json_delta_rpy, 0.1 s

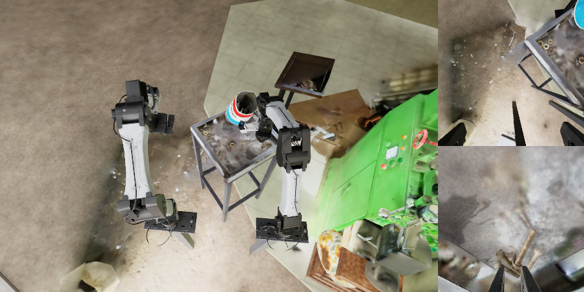R 399 -141 51, -5 -1 -100, 99 -14 -5, 18. L 268 271 302, 47 -1 -88, -1 -100 1, 95. Camera -191 20 988, 50 3 -87, 8 -100 1

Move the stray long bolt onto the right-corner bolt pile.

{"right": {"grip": 0.18}}
